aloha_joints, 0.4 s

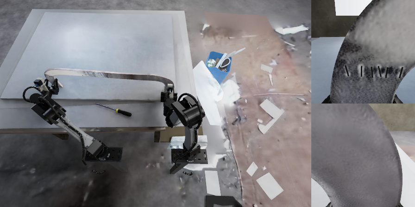R joints 29 111 25 82 32 1, 402 -131 107, 100 -6 -6, -6 -100 2, 59. L joints 55 146 84 73 57 -10, 442 635 109, 99 -5 11, -5 -100 0, 56. Camera -181 -32 989, 47 -1 -88, 2 -100 2
[0.958, 2.547, 1.468, 1.278, 1.001, -0.169, 0.61, 0.503, 1.937, 0.444, 1.426, 0.560, 0.015, 0.63]

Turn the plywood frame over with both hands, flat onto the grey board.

[0.967, 2.555, 1.462, 1.327, 1.006, -0.210, 0.17, 0.498, 1.948, 0.443, 1.447, 0.537, 0.029, 1.00]
